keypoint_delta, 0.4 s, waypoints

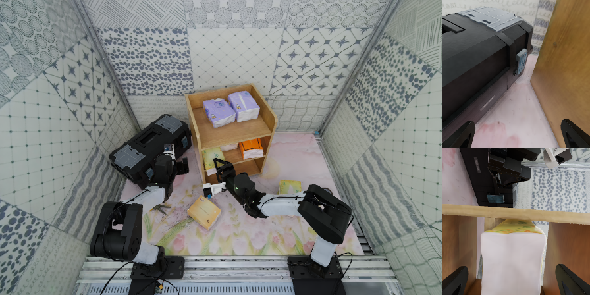R -18 701 465, -58 11 81, -8 -99 8, 90. L -217 747 545, 2 43 90, 100 -8 1, 91. Camera 900, 0 77 64, 100 0 0

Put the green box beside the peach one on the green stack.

R500500500496442505505560495 L500500500500500500500499500
